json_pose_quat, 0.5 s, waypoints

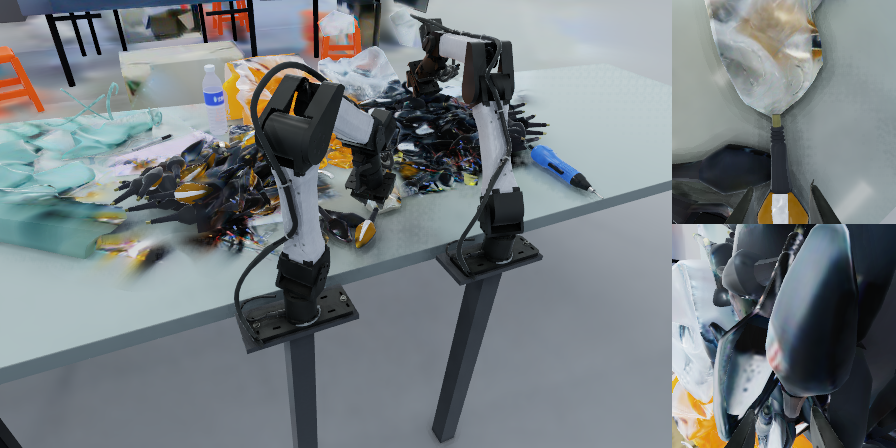R 581 -344 174, 66 -8 -75, -75 -5 -65, 34. L 212 -29 72, 27 -30 -91, -74 -68 0, 34. Camera -594 414 678, 74 -32 -59, -39 -92 1
{"right": {"position": [0.581, -0.344, 0.174], "rotation": [0.216, -0.667, 0.656, -0.279], "gripper": 0.034}, "left": {"position": [0.212, -0.029, 0.072], "rotation": [0.084, 0.896, -0.394, 0.189], "gripper": 0.034}}

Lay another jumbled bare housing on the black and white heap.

{"right": {"position": [0.557, -0.342, 0.203], "rotation": [0.209, -0.669, 0.660, -0.273], "gripper": 0.035}, "left": {"position": [0.206, -0.020, 0.022], "rotation": [0.072, 0.912, -0.359, 0.184]}}
